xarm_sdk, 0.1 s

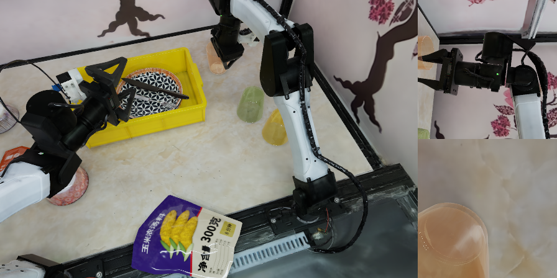R 503 -249 76, 13 2 -99, -99 -10 -13, 45. L 337 44 253, 70 -72 -3, -2 -6 100, 91. Camera -112 -12 711, 48 -15 -87, -29 -96 0
right.set_servo_cartesian([502.8, -249.3, 76.4, -172.6, 0.5, -84.0])
right.set_gripper_position(414)
left.set_servo_cartesian([336.7, 43.7, 253.5, 91.6, -3.0, 44.1])
left.set_gripper_position(837)

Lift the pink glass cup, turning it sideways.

right.set_servo_cartesian([502.6, -249.6, 78.4, -172.4, 0.6, -84.1])
right.set_gripper_position(420)
left.set_servo_cartesian([334.3, 58.8, 271.7, 88.5, 0.3, 45.8])
left.set_gripper_position(842)
